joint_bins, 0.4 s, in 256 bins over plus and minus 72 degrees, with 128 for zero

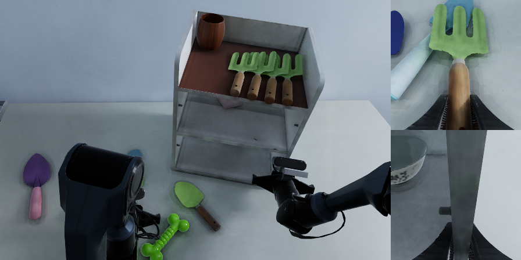R joints 47 114 -39 73 -56 -22, 364 -161 68, 87 -23 -43, -25 -97 1, 11. L joints -20 112 -10 -20 -60 6, 303 269 16, 81 6 -59, -2 -99 -14, 21. Camera -111 182 728, 70 -12 -71, -9 -99 8

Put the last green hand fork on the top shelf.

128 128 128 128 128 128 0 127 103 128 119 151 141 0
